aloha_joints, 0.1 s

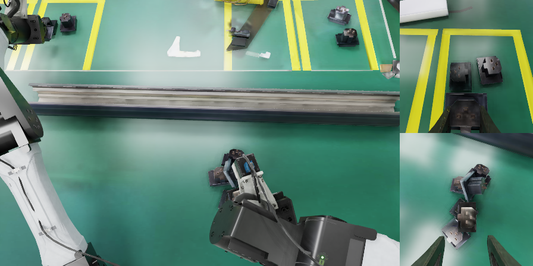R joints 71 57 37 -46 26 45, 140 -42 105, 53 22 -82, 36 -93 -3, 53. L joints 27 149 132 -31 17 20, 605 489 68, 72 3 -70, 3 -100 -2, 32. Camera -5 1 699, 44 7 -89, 4 -100 -6
[0.477, 2.593, 2.308, -0.536, 0.305, 0.344, 0.35, 1.244, 0.993, 0.654, -0.794, 0.449, 0.788, 0.57]

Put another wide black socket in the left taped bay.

[0.483, 2.592, 2.324, -0.543, 0.319, 0.353, 0.00, 1.253, 0.991, 0.648, -0.797, 0.465, 0.799, 0.58]
